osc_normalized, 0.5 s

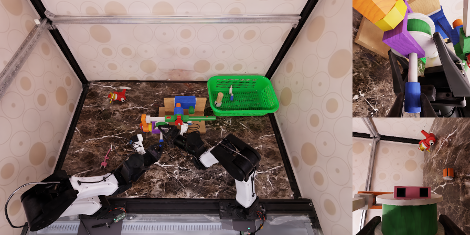R 328 54 127, 55 84 -3, 5 -8 -100, 70. L 254 58 124, 80 -55 -25, -5 -48 88, 18. Camera -89 -15 912, 53 0 -85, 0 -100 0

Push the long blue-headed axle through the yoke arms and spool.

[-0.006, 0.002, -0.003, -0.001, 0.002, -0.003, 0.36, 0.039, -0.007, 0.040, -0.005, -0.002, 0.016, 0.72]
